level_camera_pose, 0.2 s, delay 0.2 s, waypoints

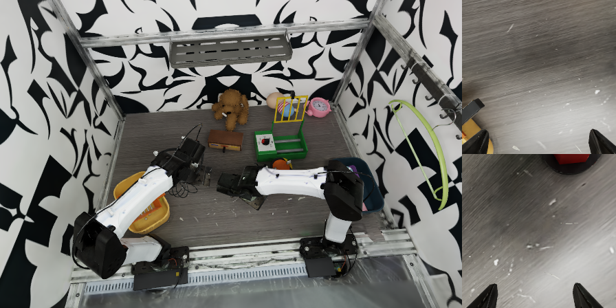R 58 842 378, 10 93 36, 82 13 -56, 64. L -145 769 421, 6 91 41, 99 0 -15, 85. Camera 940, -2 83 56, 100 2 0
R515710345510593536582513444064 L464692355506591541599500485085

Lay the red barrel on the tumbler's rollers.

R516709346508581557590518461075 L463692355507591541599500485086
